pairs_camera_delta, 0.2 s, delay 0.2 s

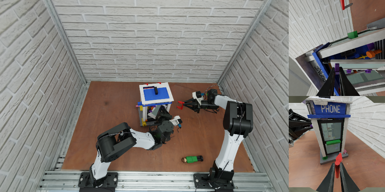R 268 50 937, -97 -3 25, 18 -77 61, 11. L 103 72 838, 1 -77 64, -34 60 72, 9. Camera 897, 1 -62 -78

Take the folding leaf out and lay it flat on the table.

R: position x=+0 y=+0 z=+0 rotation rx=-0.1 ry=-0.1 rz=+0.0 grip=-11 | L: position x=-1 y=+14 z=-4 rotation rx=-1.4 ry=+0.3 rz=-0.2 grip=-9
